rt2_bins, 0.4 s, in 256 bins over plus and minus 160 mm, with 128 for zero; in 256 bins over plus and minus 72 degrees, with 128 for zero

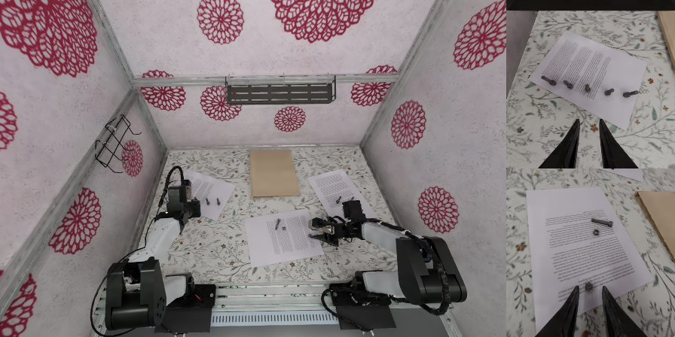R 216 -181 38, 21 70 -68, 98 -18 11, 32. L 319 323 100, 65 3 -76, 6 -100 1, 28. Camera -125 61 880, 63 0 -77, -1 -100 -1

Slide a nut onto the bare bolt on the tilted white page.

0 129 130 116 128 136 128 166 128 128 128 128 128 128 180
